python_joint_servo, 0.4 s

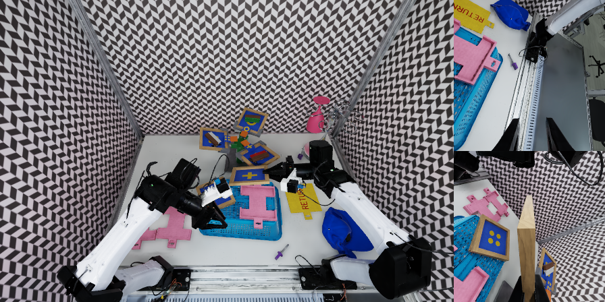R joints 14 75 62 -17 -70 -88, 275 -74 303, 7 98 -19, 54 12 84, 9. L joints -34 67 78 -78 48 22, 115 79 293, -21 -76 -61, -85 -17 50, 30. Camera -107 58 905, 63 1 -78, -1 -100 -1
right.servo_j([0.243, 1.315, 1.082, -0.299, -1.214, -1.530])
right.gripper.move(0.009)
left.servo_j([-0.585, 1.176, 1.369, -1.366, 0.843, 0.380])
left.gripper.move(0.030)

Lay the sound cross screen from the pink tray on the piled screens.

right.servo_j([0.418, 1.265, 0.940, -0.219, -1.233, -1.565])
right.gripper.move(0.000)
left.servo_j([-0.585, 1.176, 1.369, -1.362, 0.848, 0.382])
